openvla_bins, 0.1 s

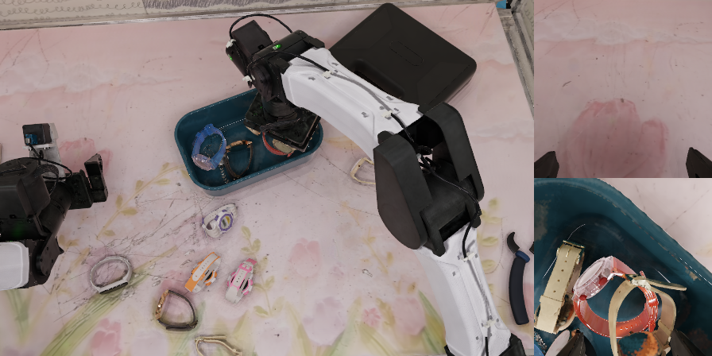R 27 -78 866, 4 27 96, 89 43 -16, 59. L -337 -23 848, -6 -55 83, 100 -9 1, 89. Camera 813, -2 -42 -91

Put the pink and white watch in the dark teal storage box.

125 138 116 127 128 128 172 128 128 128 128 128 128 255
